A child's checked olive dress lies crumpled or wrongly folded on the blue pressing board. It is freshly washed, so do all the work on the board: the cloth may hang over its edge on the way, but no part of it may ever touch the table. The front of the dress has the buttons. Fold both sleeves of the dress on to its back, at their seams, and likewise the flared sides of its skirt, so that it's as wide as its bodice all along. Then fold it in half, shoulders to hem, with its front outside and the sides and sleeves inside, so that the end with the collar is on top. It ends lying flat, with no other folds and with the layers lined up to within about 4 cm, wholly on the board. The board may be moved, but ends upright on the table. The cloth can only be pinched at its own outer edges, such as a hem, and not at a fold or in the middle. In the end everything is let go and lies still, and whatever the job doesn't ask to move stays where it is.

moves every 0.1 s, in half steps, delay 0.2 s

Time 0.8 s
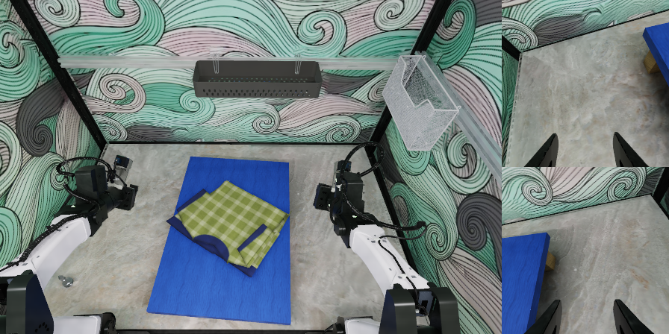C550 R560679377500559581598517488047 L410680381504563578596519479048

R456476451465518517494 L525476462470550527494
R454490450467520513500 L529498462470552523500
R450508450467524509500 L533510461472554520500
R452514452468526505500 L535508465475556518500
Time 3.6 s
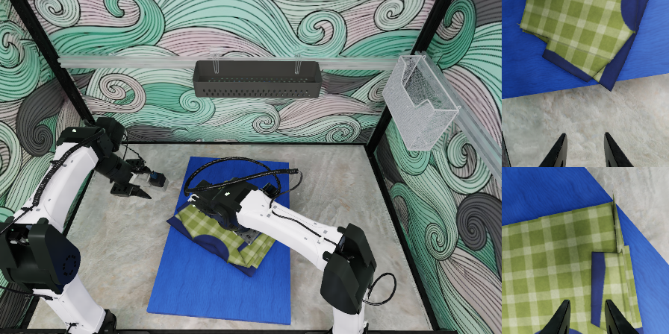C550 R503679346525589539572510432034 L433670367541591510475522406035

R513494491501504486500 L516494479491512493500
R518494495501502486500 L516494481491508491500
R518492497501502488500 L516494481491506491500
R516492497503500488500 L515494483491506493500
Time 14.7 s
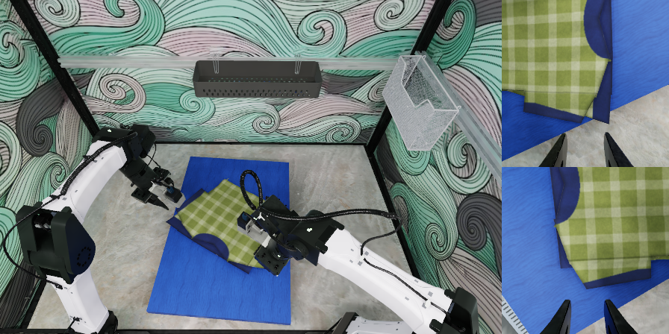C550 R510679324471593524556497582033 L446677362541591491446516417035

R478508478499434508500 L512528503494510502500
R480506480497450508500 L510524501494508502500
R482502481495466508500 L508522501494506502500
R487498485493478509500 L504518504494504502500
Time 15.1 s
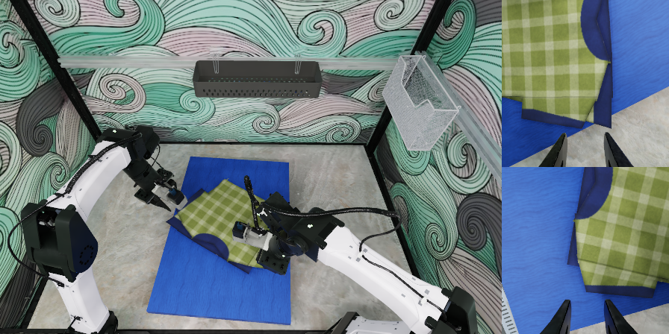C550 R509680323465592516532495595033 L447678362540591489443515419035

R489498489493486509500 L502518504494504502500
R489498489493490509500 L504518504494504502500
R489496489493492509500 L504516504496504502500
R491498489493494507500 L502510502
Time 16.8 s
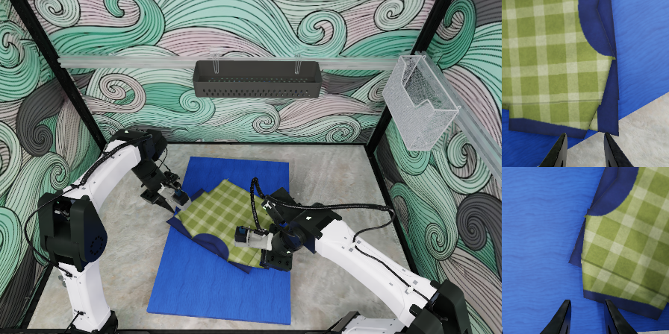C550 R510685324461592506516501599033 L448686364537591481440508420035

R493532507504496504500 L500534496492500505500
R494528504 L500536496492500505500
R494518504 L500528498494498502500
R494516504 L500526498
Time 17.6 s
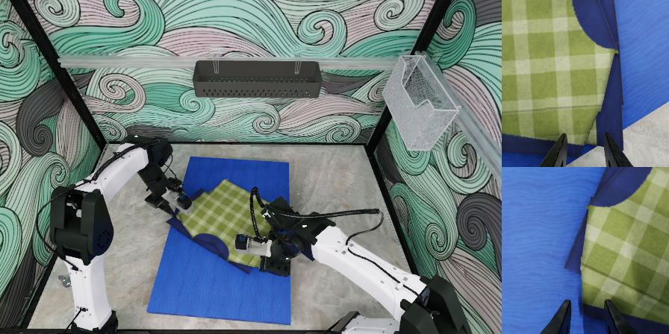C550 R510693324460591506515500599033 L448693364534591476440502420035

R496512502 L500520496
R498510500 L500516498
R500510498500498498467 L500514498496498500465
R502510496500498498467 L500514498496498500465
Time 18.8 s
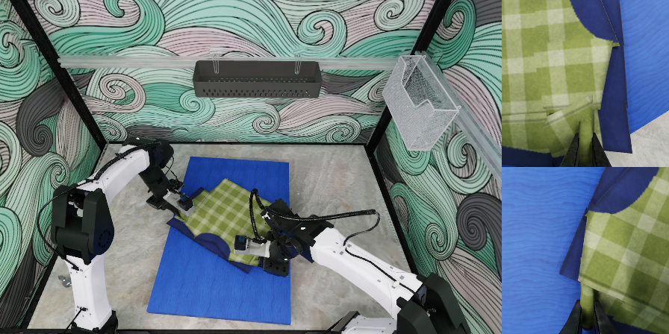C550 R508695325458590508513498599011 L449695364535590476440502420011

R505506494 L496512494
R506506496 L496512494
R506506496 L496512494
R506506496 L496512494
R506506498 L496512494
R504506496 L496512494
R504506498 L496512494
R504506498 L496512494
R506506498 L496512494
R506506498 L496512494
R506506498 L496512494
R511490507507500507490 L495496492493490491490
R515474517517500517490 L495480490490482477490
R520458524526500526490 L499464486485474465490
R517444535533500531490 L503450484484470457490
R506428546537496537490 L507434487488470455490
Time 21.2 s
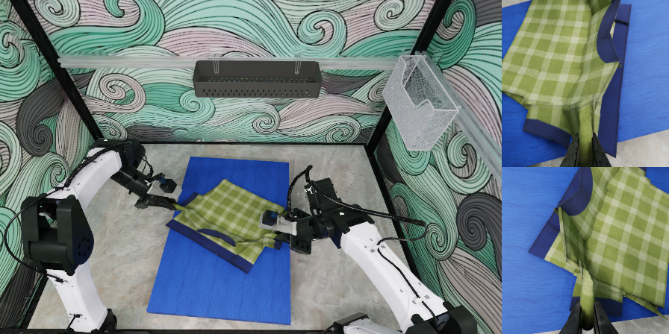C550 R519678340438575522515484598011 L449680361569571485470509405011

R507358568532480521490 L516348521522474474490
R505356566542484519490 L515344531536480475490
R505352568547486514490 L515340541546486476490
R505350568553488512490 L514336547554490478490
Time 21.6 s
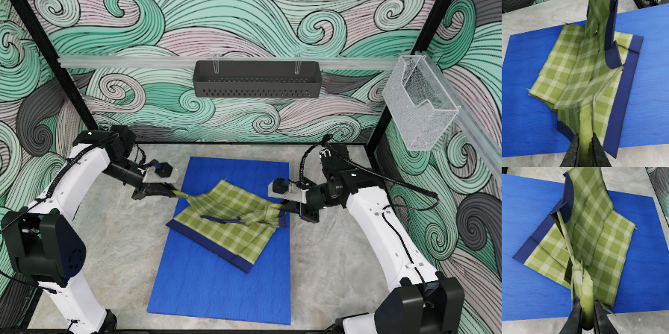C550 R521662352431569522510479597011 L451665364575566498484515402011

R506348574559492509490 L514334549561494479490
R506354572561494507490 L514340547563498481490
R505358568563494507490 L516346545565500483490
R507362564565494505490 L514356543565502483490
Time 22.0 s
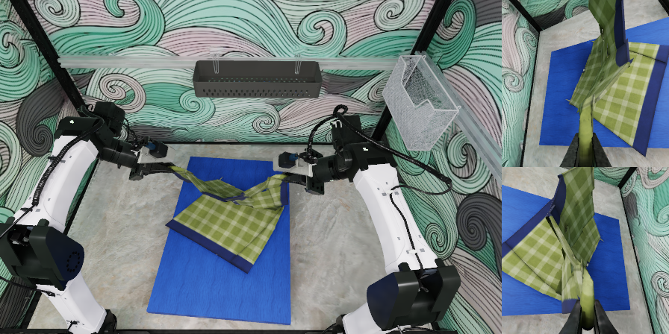C550 R523645364428562532506460591011 L452647372578561516490536407011

R507366562569496504490 L514368543563502483490
R507368558572496502490 L512376543565504483490
R507368556576496502490 L512376543567504485490
R507364560580498502490 L510370543571506484490
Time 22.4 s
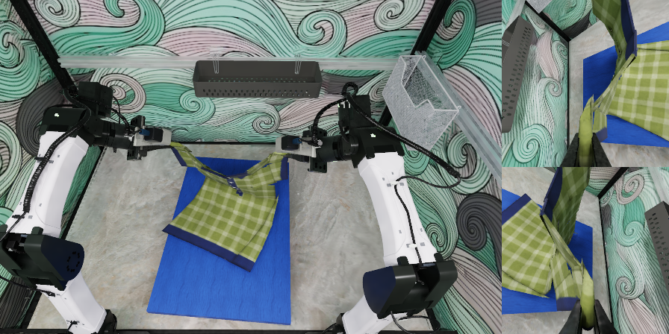C550 R523632372428554543504442581011 L453633380579552532493559420011

R509360559582498499490 L509362541573506486490
R511356559584498499490 L509358539575506486490
R513352559584500499490 L511360539575506488490
R515352557586500499490 L509366539575506488490
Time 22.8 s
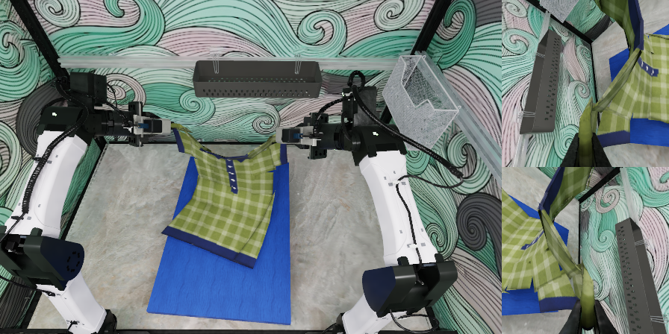C550 R523623380427543553502423564011 L454623388580541543495577437011

R512350555586500499490 L509366539575506488490
R514348553588502497490 L509366537577508488490
R514348551588502497490 L509364537579508490490
R516348549590502497490 L507364536579506490490
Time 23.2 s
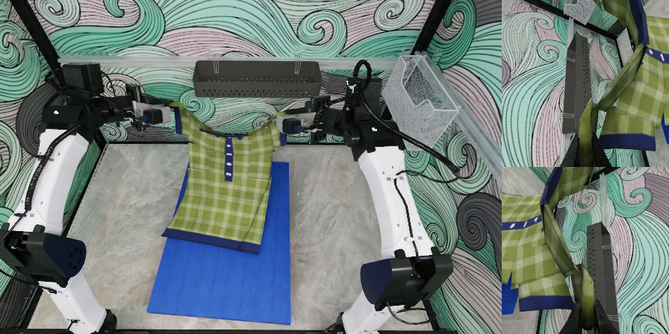C550 R523614389427529562500409542011 L455613397581526552497591459011

R518346547590502499490 L507364532579506490490
R520346545590502499490 L504364528582506491490
R519344539592500499490 L504362524582506491490
R517342533592500497490 L504362522582506491490
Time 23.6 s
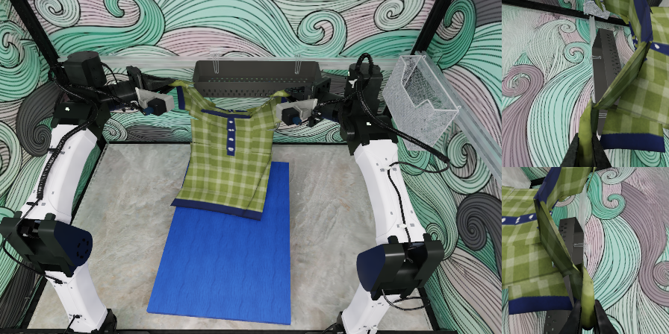C550 R524605399427513567498401517011 L456604407583509556500599485011

R516342525592500497490 L503366518580504492490
R514360503576500498490 L500386498564504493490
R515380483560500499490 L496410478544502494490
R513394467546500500490 L495424462530502496490
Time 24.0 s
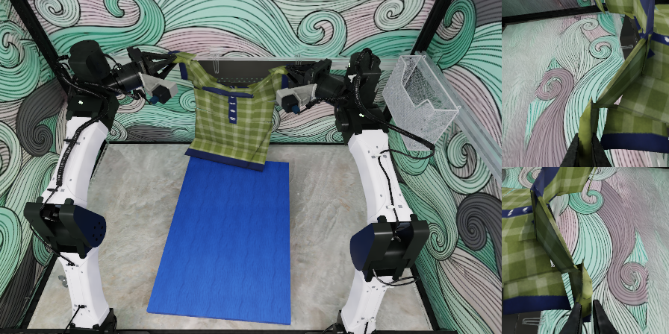C550 R524596410427496568496401490011 L457594418583490555502599515011

R513400463540500501490 L495426458526502496490
R515406465536502501490 L495430460524502496490
R516414469534502501490 L495432460524502498490
R514422471530502502490 L495436462522502498490
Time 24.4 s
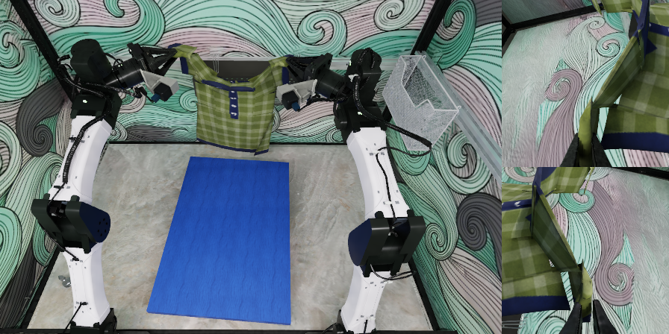C550 R524592411427490567496402481011 L457592419584486553503598521011

R508442475524502500490 L497450468516502499490
R503462482516500501490 L498470480508500499490
R499476486510500499490 L499486488
R501482488 L497490490
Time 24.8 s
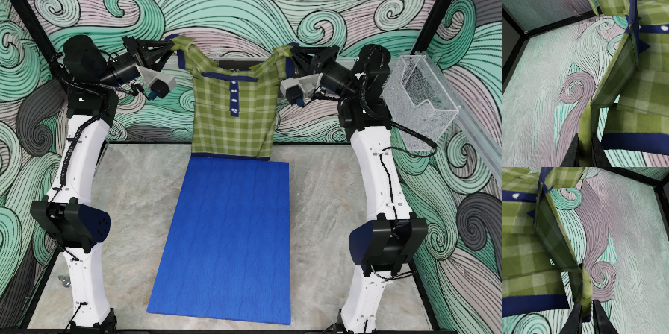C550 R526585408427483566496405470011 L458585415584481550504595529011

R501488490 L497492492
R499490492 L498496496
R499494492 L500504504
R500494494 L501510508
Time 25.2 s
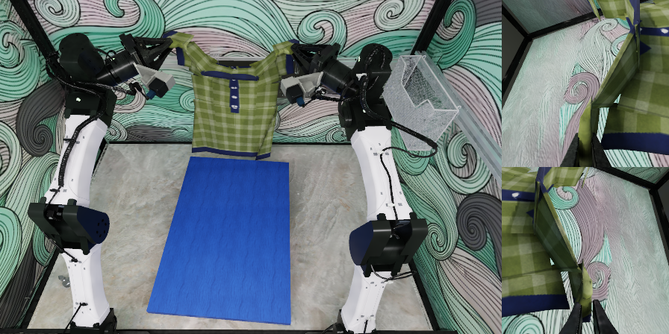C550 R526583408427481565496406467011 L457582413584480550504595531011

R500498496 L501510508
L499512510
R500504502 L499510508
R500506504 L501508508
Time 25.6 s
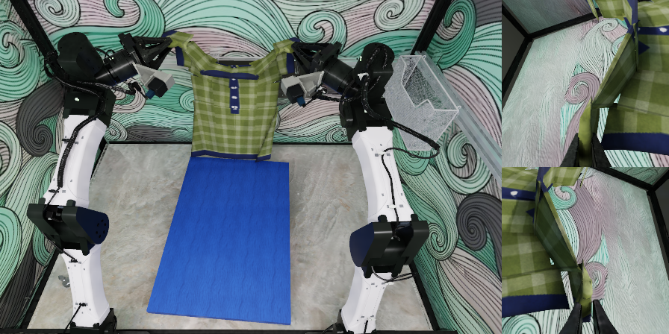C550 R526582406427480565496406466011 L457582413584480550504595531011

R500506504 L501508508
R500506504 L501508508
R500506504 L499506508
R500506504 L499506508
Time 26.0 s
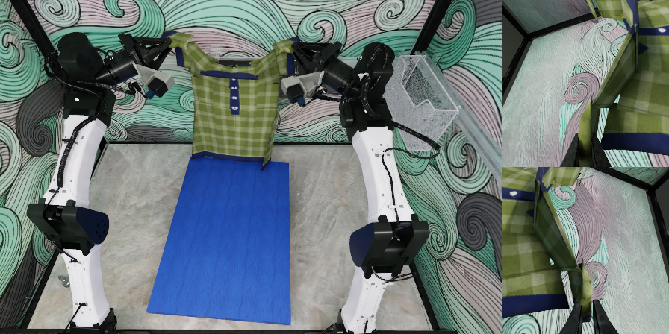C550 R526582406427480565496406466011 L457582413584480550504595530011

R500504504 L498506506
R500504502 L500506506
L500506506
L500506506
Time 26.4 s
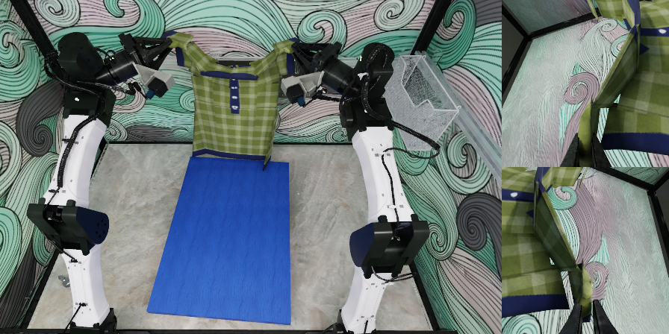C550 R526582406427480565496406467011 L457582413584480550504595530011

L498506506
L500506506
L500506506
L500506506
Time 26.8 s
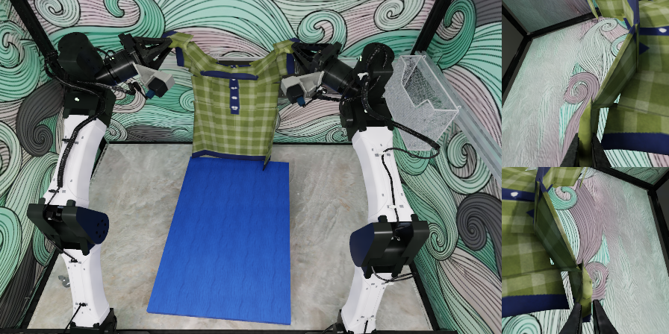C550 R526582406427480565496406467011 L457582413584480550504595530011

L500506504
L500504504
hold
hold
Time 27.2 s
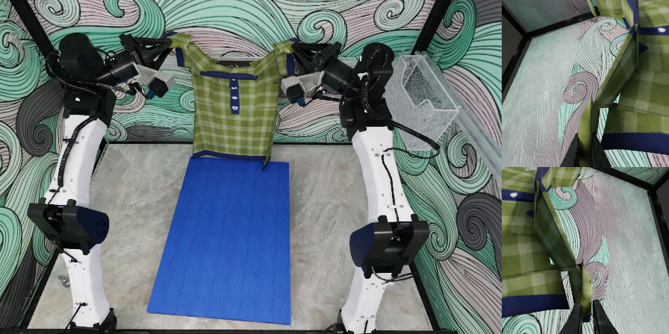C550 R526582406427480565496406467011 L457583414584481551504595530011

L500496496
L500494496
L500494496
L500494496
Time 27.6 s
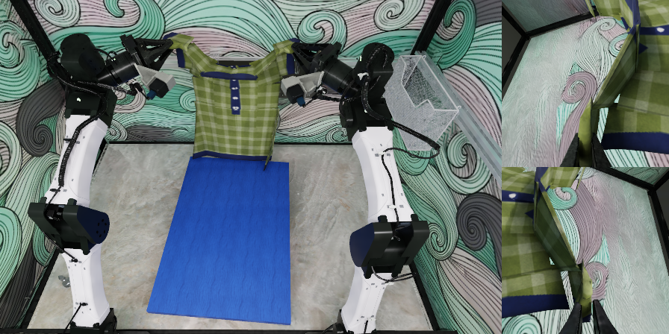C550 R526582407427480565496406467011 L457584414584481551504595530011

L500496496
L500496496
L500496496
R488500501498500502490 L488498497
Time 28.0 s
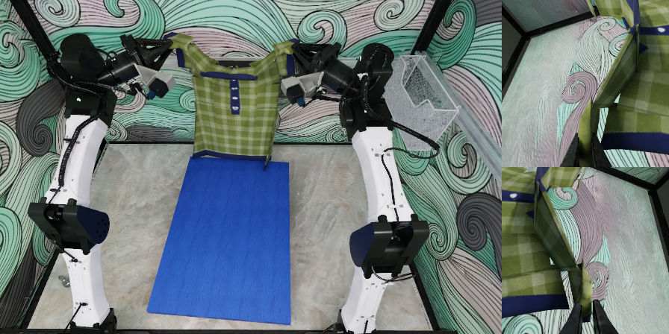C550 R526582407427481565496406467011 L457584414584481551504595530011

R476502502494500502490 L476500500496502500490
R466504505492500503490 L466504501494502500490
R456508506490500501490 L458506499490502501490
R452506506490500501490 L460514501488504499490
R459510511492502501490 L468514499486506499490
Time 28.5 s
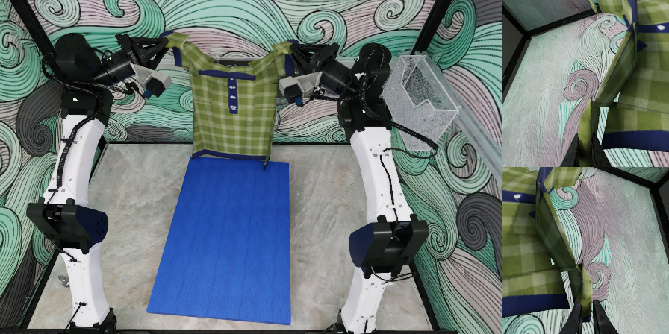C550 R524583407427481566496405469011 L454583414583480552503595531011

R467518519490504501490 L476514498486506499490
R480524524490504501490 L486510495488506499490
R482524524490502501490 L488512495488506501490
R480522524492502499490 L488512495490506501490
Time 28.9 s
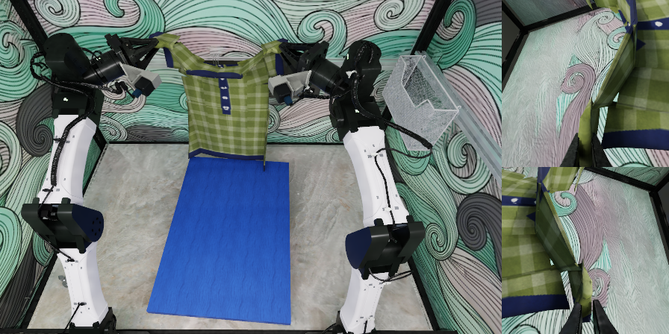C550 R519581405427482566497405470011 L448584415583482553503596528011

R474522522492500499490 L484512495490506499490
R470524521492500499490 L480512498488506499490
R472526520492500501490 L482512497488506499490
R478524520492500501490 L490510495490506499490
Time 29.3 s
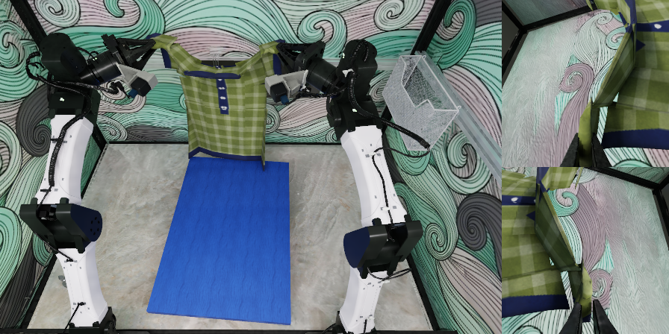C550 R517582406427483566497404472011 L447585415583483553503596527011

R484522521494502500490 L496510496492506499490
R488522521494502498490 L500510498492506499490
R488524521494500498490 L500510498492504501490
R488522521494500498490 L498510498492504501490
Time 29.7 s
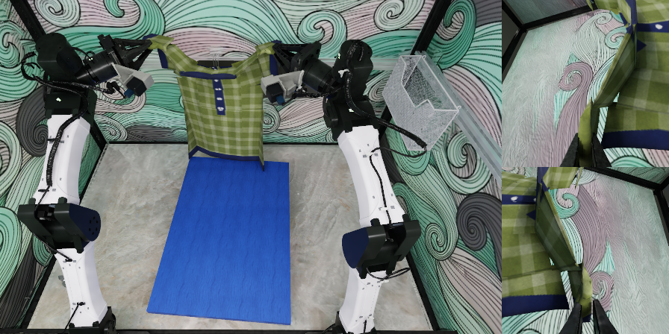C550 R515582406427483567497404473011 L445585415583483553503597526011

R487520519 L498510498492504501490
R489520517 L498508498494504500490
R493512509 L498506500
R498502502 L498504502
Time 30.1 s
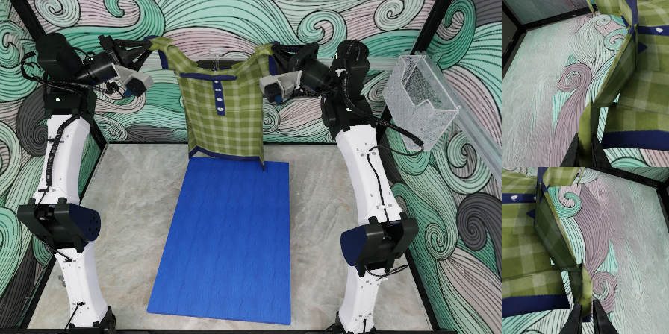C550 R514584408427485567496403474011 L445585415584484552503597524011

L500504502
L500504502
hold
hold
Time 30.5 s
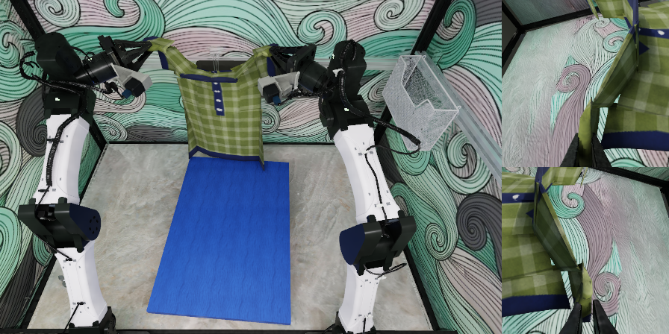C550 R514585408427486567496403475011 L445586415585485551504597523011

hold
hold
hold
hold
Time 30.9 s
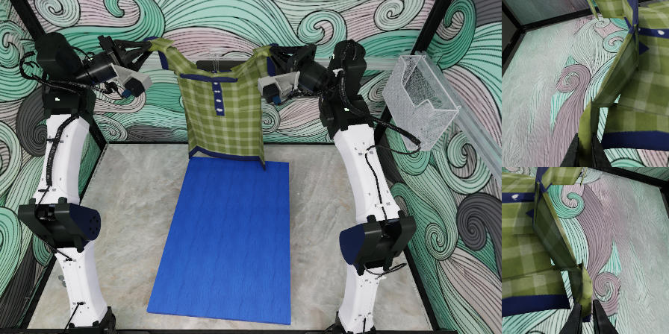C550 R514585408427486567496403475011 L445586415585485551504597522011

hold
L500496498
L500494498
L500494498
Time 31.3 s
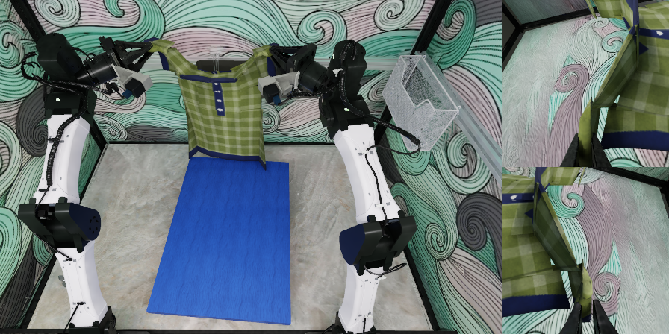C550 R514585408427486567496403475011 L445587415585485551504598522011

L500496498
L500496498
L500496498
L500496498
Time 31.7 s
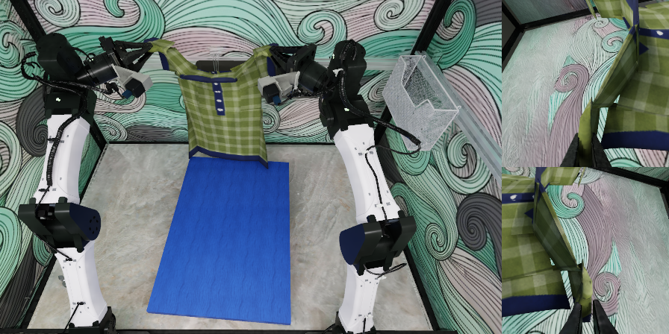C550 R514585408427486567496403475011 L445587415585485551504598522011

L500496498
L500496498
L500496498
L500496498
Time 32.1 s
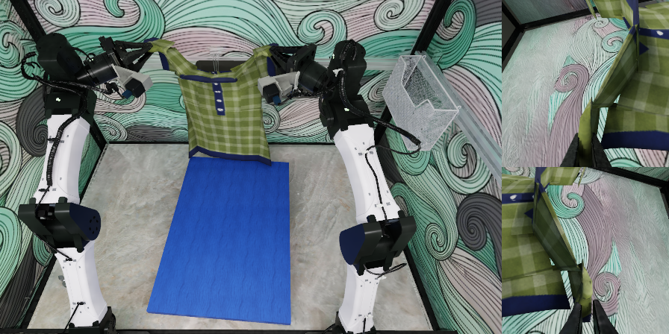C550 R514585408427486567496403475011 L445587415585485551504598522011

L500496498
L500496498
L500496498
L500496498
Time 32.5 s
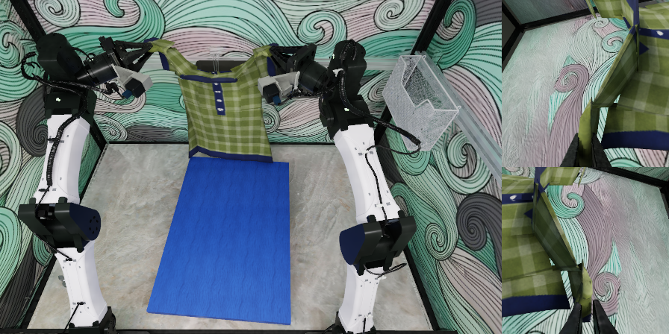C550 R514585408427486567496403475011 L445587415585485551504598522011

L500496498
L500496498
L500496498
R497514484490500501490 L497510482492500501490
R495528466480500502490 L495522464482500501490
R494540446470500504490 L494532446474500502490
R494526424468500507490 L494522428474500504490
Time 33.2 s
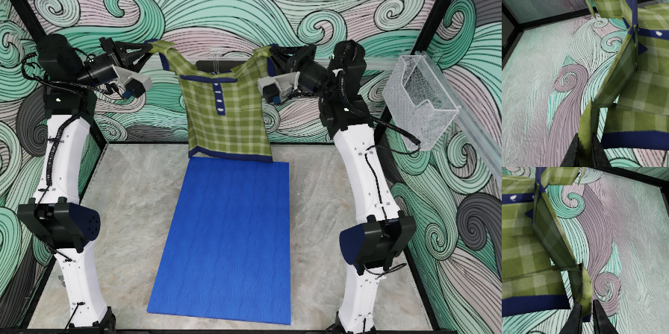C550 R514587409427488568496403477011 L444589415584487552504598518011

R498508404470500506490 L499522414474502504490
R504506395470502506490 L501534410470502504490
R508520395466502507490 L505548409466502505490
R506532399464504507490 L505552411464504505490
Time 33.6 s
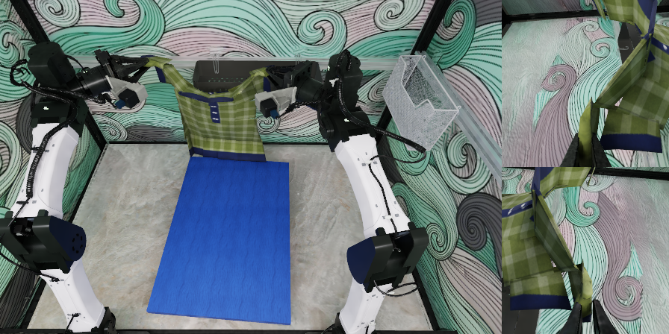C550 R512594400427498568496400493011 L443592405584495554503600505011

R504528429470504506490 L505544437472504504490
R507534433470502504490 L505548439472504504490
R510540429468502505490 L507558435470504504490
R510544431470502504490 L507558437470502504490
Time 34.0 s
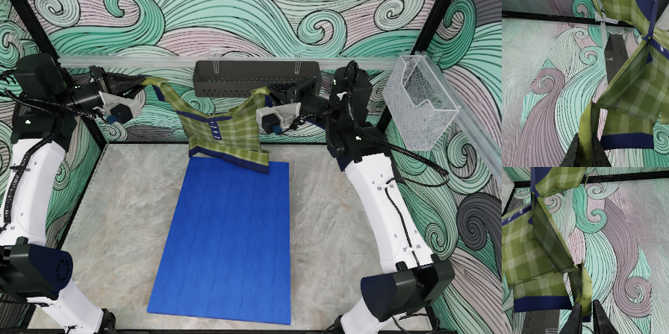C550 R512597387427505568498400506011 L443596393584503555502600491011

R511538419470502504490 L510552427472502504490
R513534413472502506490 L514550421472502504490
R513540413470502504490 L516556422472504504490
R513544411468502505490 L518558420470504502490
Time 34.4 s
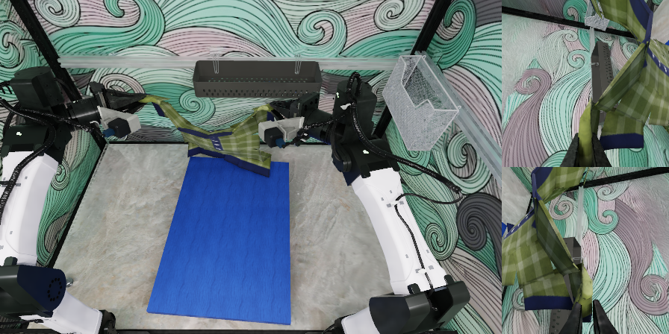C550 R514603378427513567499402518011 L444602383583511554501598479011

R513548409468502505490 L519562418468504503490
R513552415468502505490 L522562420468506503490
R513558415466502505490 L522562420468506503490
R513558415464500505490 L520568420466506503490
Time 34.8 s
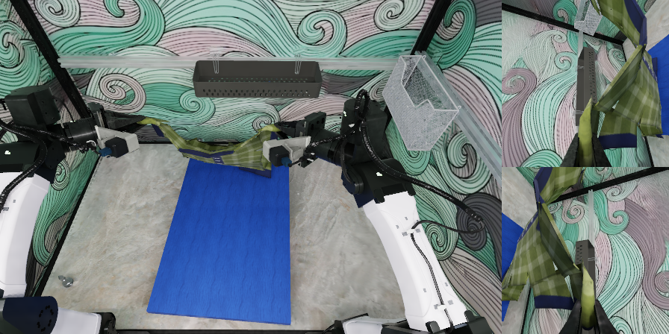C550 R516608365428520566500405530011 L444608371582519553500594467011

R511560419464500505490 L518572424466504503490
R509568419462500505490 L518576424464504505490
R507574417460500505490 L518580424462506503490
R506576419460500505490 L516580426462506503490
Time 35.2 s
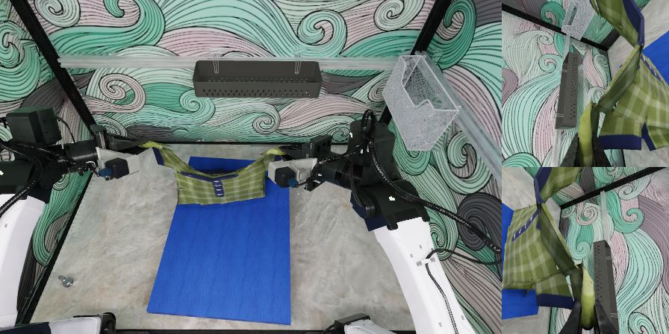C550 R518614354428528564502409542011 L446615360582526550499589455011

R507576419458500505490 L516584426460506503490
R507578419458500505490 L516584424460504503490
R508580421458500505490 L516582424460504503490
R506582419456498506490 L514584425458504501490
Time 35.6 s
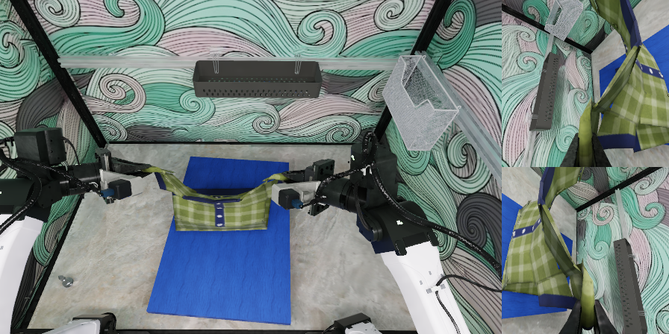C550 R519624344428536559503417555011 L448624350582535546497582442011

R503582417456496506490 L512584425456504502490
R502580420458496505490 L512584427456506502490
R497582418456492504490 L508586427456508506490
R493584418456490500490 L506588425457512510490
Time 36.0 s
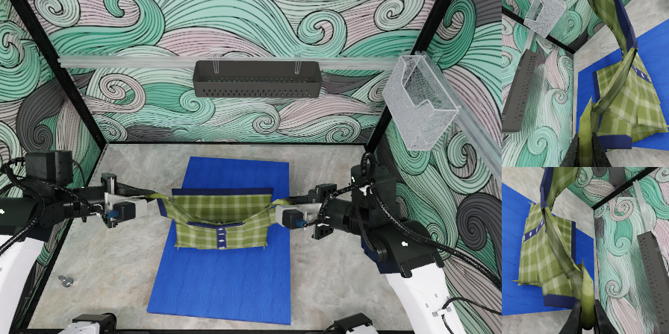C550 R521634334428545553505427568011 L449635339581543539496572430011

R492584422458488499490 L504588427459512511490
R490588421455486496490 L502590424459516513490
R492590420455486496490 L498590422461518513490
R492584420457486495490 L498588422461520513490
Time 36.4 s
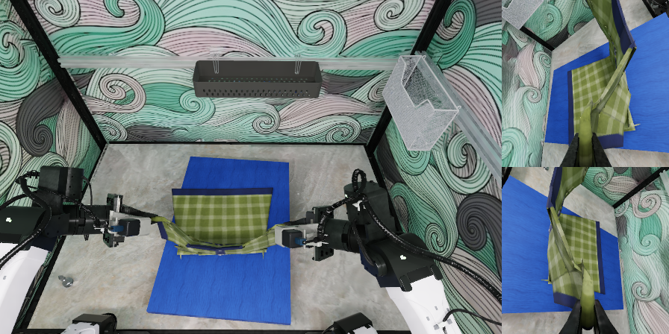C550 R520645325427554542501439579011 L449646331580553529491558419011

R494586420457486493490 L498588420461520513490
R493584418457486493490 L497588418461522513490
R494580422457488493490 L498582420465520513490
R498584426457488489490 L498582422465522517490
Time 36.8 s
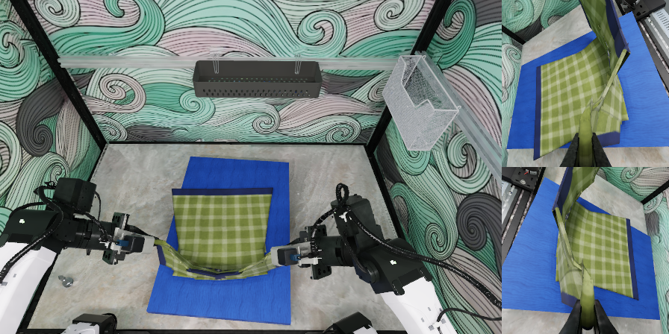C550 R519657316428564527492453588011 L448658322576563515483543411011

R498586428457486485490 L498584422464524521490
R501572440463488487490 L499568434469522519490
R503574442462488481490 L495576436468522525490
R505582443460486477490 L493580438466522529490
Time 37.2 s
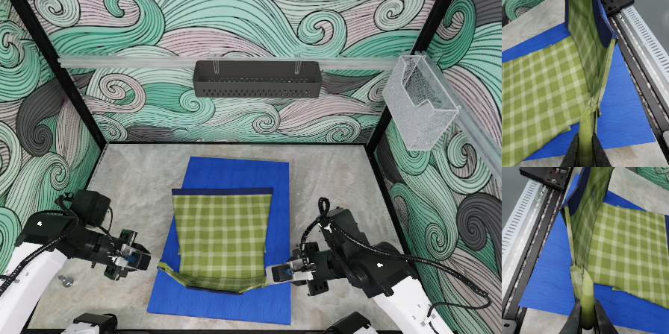C550 R517668307430571511483468593011 L448669314571570500472529409011

R506570449466488479490 L494566446470518523490
R510570451468490477490 L492564450472514524490
R512562455474490478490 L492558454474512522490
R512558455474492480490 L494554452476514522490
